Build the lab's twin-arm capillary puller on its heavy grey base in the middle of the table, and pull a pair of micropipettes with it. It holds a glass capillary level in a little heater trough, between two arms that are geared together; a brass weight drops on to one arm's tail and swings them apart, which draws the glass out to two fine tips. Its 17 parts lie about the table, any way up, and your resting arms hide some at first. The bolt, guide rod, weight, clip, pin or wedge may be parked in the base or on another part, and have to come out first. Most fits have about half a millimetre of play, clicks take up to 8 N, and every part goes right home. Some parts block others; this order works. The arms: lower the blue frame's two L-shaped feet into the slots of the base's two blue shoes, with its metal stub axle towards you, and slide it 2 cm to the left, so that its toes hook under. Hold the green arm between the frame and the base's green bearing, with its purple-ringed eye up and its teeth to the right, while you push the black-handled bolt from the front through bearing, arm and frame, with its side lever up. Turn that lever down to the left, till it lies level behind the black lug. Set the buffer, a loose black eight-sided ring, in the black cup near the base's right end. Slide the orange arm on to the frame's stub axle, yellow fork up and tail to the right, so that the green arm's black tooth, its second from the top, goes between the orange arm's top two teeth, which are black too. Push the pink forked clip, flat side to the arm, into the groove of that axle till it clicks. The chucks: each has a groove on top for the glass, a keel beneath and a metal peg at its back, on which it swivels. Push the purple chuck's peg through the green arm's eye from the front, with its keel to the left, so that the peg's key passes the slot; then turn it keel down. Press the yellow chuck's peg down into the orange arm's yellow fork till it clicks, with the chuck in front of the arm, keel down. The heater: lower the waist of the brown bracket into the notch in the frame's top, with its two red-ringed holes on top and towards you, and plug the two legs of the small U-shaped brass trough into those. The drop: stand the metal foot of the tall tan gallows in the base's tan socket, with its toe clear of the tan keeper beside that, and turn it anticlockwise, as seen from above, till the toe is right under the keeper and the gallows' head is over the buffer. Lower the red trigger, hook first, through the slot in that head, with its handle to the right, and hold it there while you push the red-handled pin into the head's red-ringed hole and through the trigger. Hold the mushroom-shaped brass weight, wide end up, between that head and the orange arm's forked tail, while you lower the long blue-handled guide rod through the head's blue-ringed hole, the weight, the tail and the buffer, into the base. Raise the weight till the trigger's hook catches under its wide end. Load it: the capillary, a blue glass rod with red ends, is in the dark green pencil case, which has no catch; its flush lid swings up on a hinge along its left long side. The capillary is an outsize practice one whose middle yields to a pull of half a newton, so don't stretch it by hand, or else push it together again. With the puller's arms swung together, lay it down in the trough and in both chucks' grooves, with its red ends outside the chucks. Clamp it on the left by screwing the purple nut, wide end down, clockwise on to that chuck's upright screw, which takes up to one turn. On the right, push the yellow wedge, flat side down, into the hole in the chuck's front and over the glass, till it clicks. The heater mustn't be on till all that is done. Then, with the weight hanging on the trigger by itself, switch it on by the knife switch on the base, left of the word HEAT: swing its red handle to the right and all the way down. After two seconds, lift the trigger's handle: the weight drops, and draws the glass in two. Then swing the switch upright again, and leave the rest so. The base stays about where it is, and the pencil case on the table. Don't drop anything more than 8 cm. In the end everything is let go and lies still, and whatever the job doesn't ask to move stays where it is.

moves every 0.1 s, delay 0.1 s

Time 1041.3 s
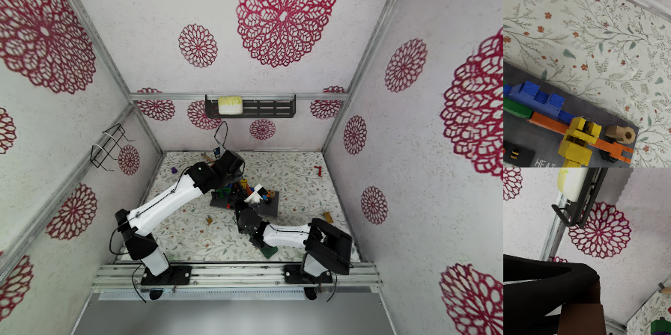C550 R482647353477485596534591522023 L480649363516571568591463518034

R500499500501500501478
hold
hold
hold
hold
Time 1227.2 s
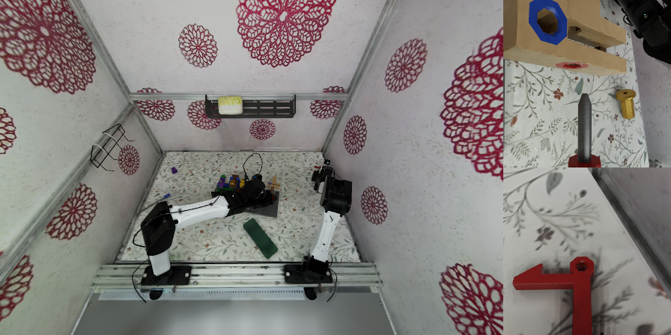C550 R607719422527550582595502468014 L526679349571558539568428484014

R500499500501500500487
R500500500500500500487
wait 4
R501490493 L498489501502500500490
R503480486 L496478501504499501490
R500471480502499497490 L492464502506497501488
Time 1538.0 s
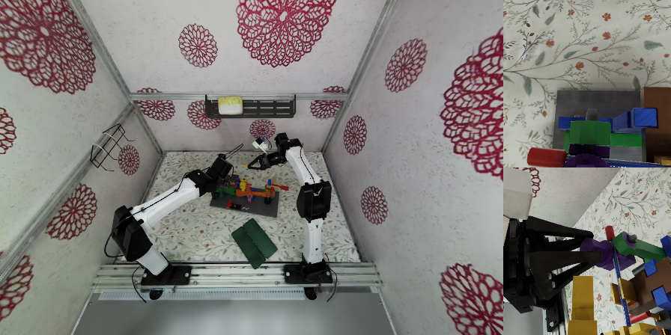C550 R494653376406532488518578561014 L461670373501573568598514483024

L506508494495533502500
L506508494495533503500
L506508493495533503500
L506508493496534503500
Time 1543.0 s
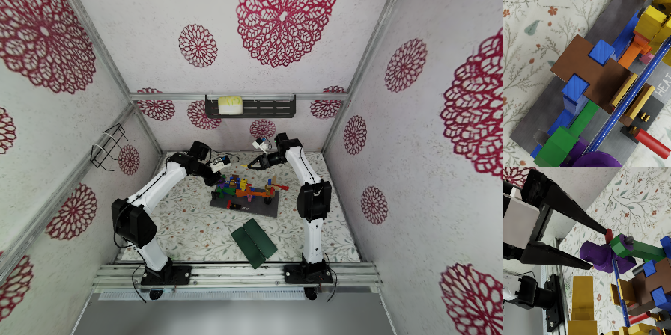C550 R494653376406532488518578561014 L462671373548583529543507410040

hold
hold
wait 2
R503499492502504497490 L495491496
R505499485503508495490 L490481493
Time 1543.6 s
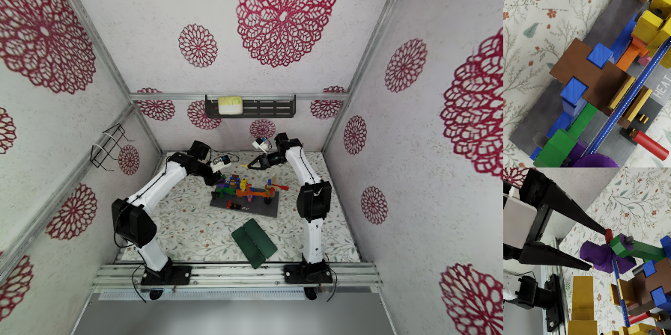C550 R494653376406532488518578560014 L462670373548583528543506410040

R508496475506514492490 L486473491
R508487474512518490490 L483467489
R506484476515521488490 L487467487497500496500
R505488482516523488490 L490468486493499492500
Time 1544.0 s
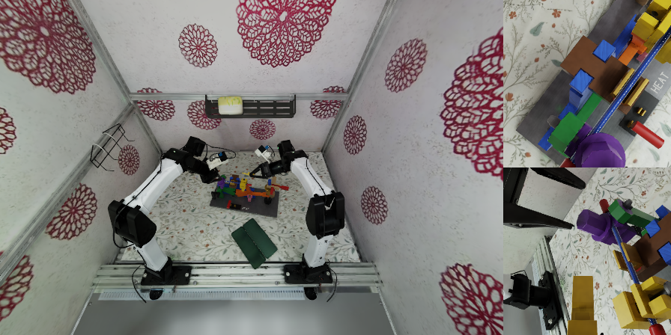C550 R497654363409541500533574558014 L459663372549583528544505410040

R505496488514525487490 L495469485488498488500
R505502491512527487490 L498474485483498485500
R505503494512528487490 L501486485479498483500
R505502495512529487490 L502495484476497482500
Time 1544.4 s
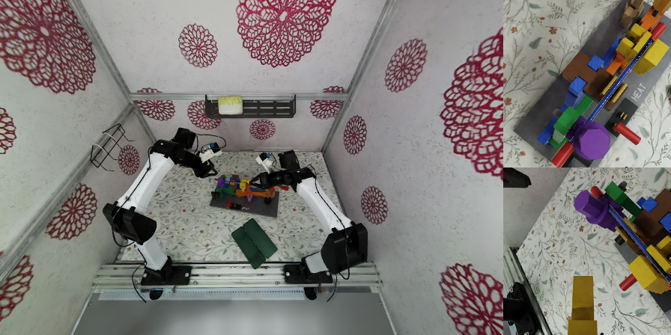C550 R497654354415550518550564558014 L457653371557578525546495411040

R506501498513530487490 L503500484476497482500
R506502501513530487490 L504498486477497481500
R506504503513531488490 L505497488478497480500
R507505505513532488490 L505497490479497480500
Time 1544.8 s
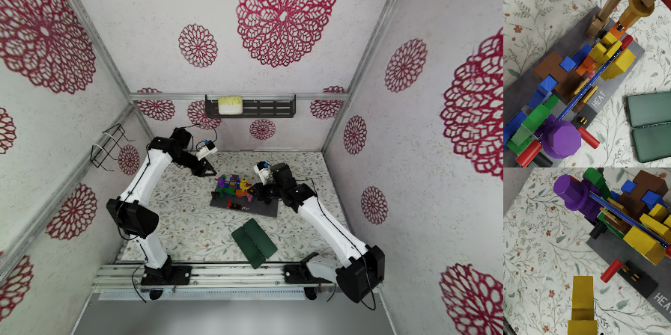C550 R495657346429559538569551551014 L457653369569571511546468417040

R506506507513533488490 L505500490480497481500
R506505509514534489490 L505505489481497482500
R506505511515535489490 L504509489483498485500
R506507512515535489490 L503508492487498488500
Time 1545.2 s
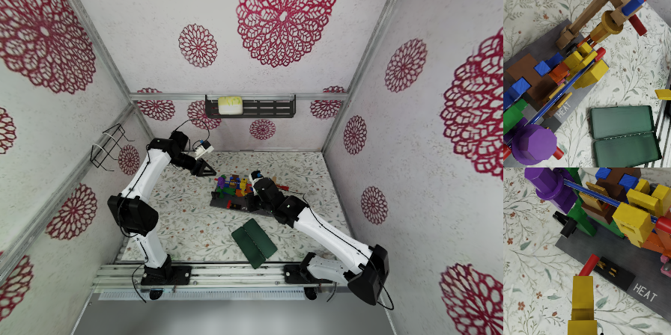C550 R491661341447564555584535540014 L457654367580560502541447426040

R504510514515535489490 L503501496493499491500
R503510514515535489490 L503499497496499494500
R501507514516534490490 L502499497497500496500
R498501514517534491490 L501500496497500497500
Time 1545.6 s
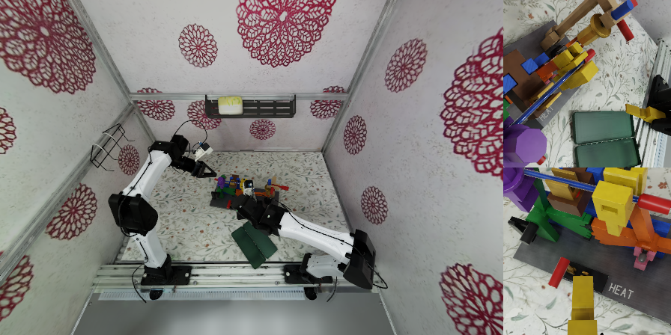C550 R488670340472566570596518522014 L458655366584554499538440430040

R496500514518533491490 L500501496497500498500
R496501514518531491490 L500502496
R503498512516524494490 L500502496
R509495516515520495490 L500502496
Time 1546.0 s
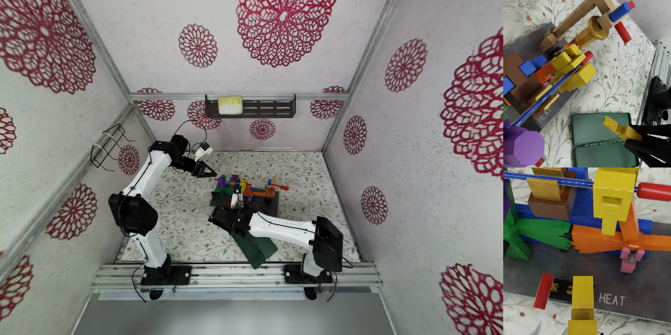C550 R481676341497561579600505500014 L458655366585553499538439430040

R511491518514517496490 L500502496
R506489519513514496490 L500502496
R507491518511510496490 L500502496
R510490517509507497490 L500502497
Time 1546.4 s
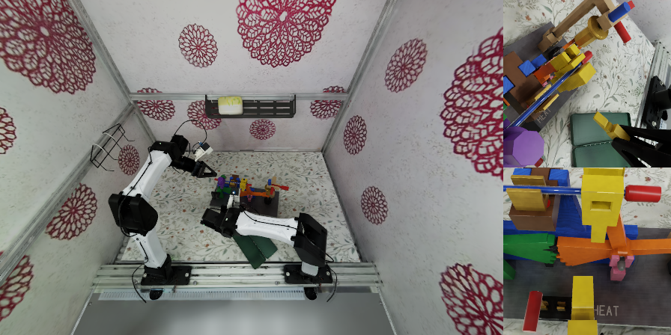C550 R481678344509556582599502488014 L458655366585553499538439431040

R511487518509506498490 L499500498
R510487519509505498490 L499499498
R508487519509504499490
R506488519508503499490
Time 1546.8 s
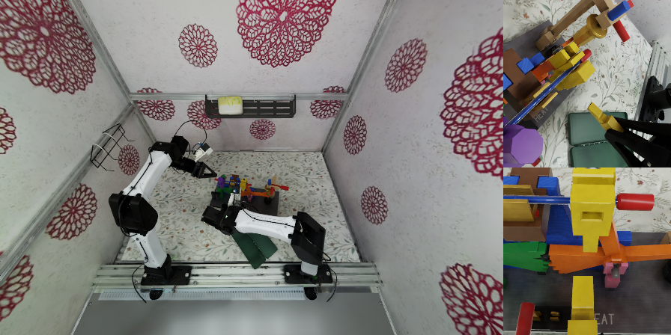C550 R482678347511556582599501485014 L458655366585552498537437431040

R506489516508503498490
R506490512508503498490
R506490509507503498490
R506491508507503498490
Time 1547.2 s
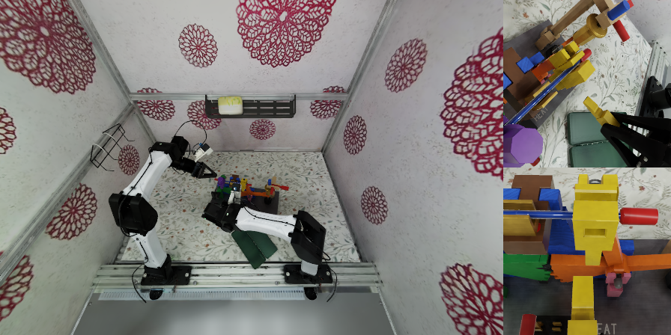C550 R482678349511555583599502485014 L458656366585552498537437432040

R507491508507504498490 L500498500
R507491508507504498490 L500498500
R507491508507504498490 L500498500
R507491508507504498490
R507491508507504498490 L500498500
R507491508507504498490 L500498500
R506491508507503498490 L500498500
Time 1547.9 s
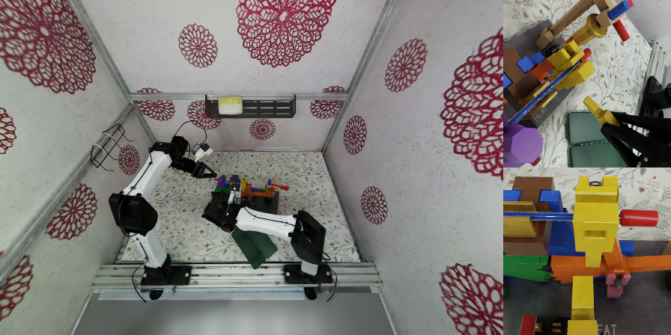C550 R482677349512554583599501485014 L458656366585552498537437432040

R505493506506503498490 L500498500
R503495504504502499490
R502497503
R501498502
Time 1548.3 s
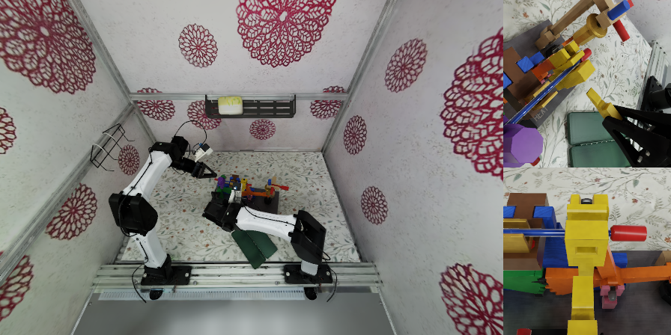C550 R483676350514551585599501483014 L458656366585552498537437432040

R501498502
R501498502
R501498502
R501498502
R501498502
R501498502
R500499501
hold
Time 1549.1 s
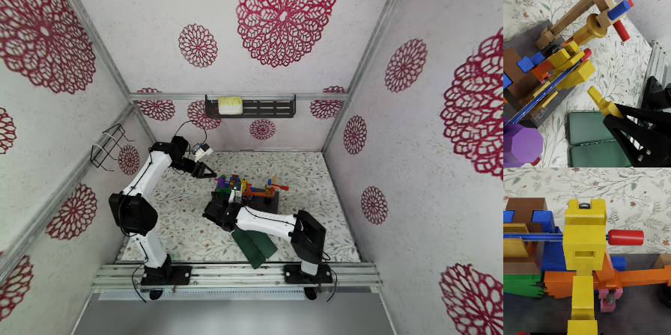C550 R484675351515550585599501483014 L458656366585552498537437432040

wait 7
R499499501
R500499502
R500499502
R500499503
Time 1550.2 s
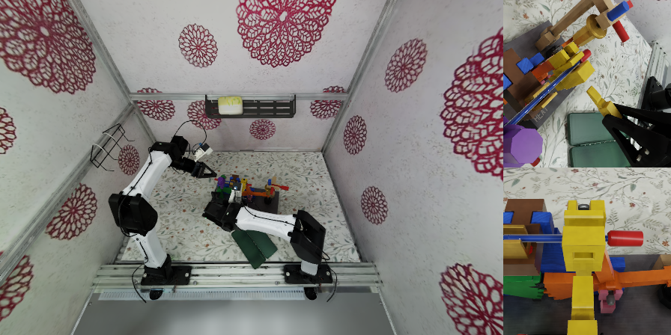C550 R484675351515549586598501482014 L458655366585552498537437432040

R501499504
R501499504501499500490
R501499504
R501500503
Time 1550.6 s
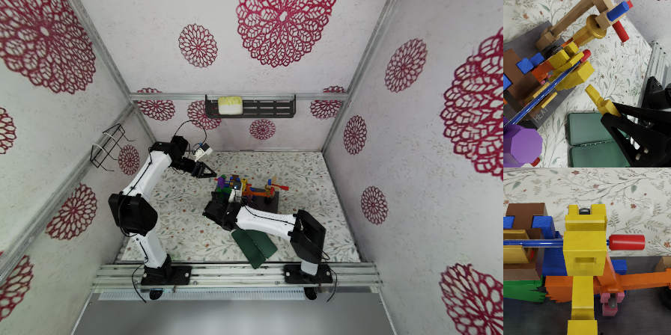C550 R483675352514549586598502482014 L458655366585552498537437431040

R503501502
R504502502
R505502502
R505502502
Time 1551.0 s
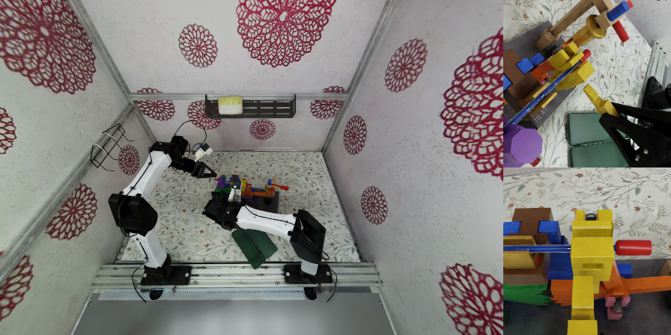C550 R483675353514548586598503483014 L458655366585552498537437431040

R506502502
R506503502
R505503502
R505502502500499498490
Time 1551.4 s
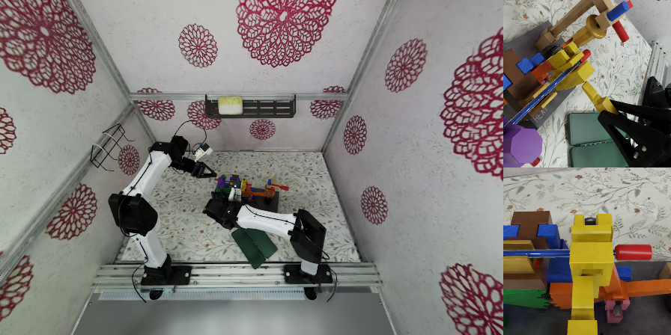C550 R483675354514548587598503483014 L458655366585552498537437431040

R504502501
R505502500
R505501499
R505501499
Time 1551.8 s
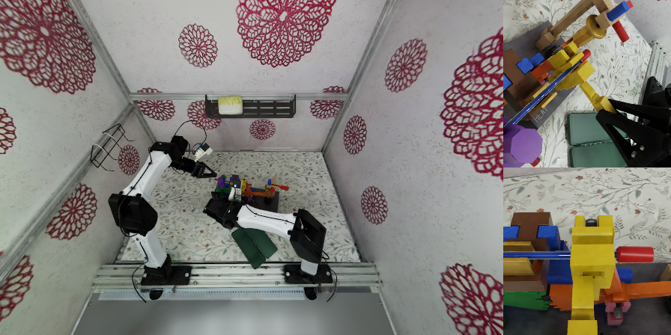C550 R483675354514548587598503483014 L458655366585552498537437431040

R505501499
R505501499
R505501499
R504500500
R503497500
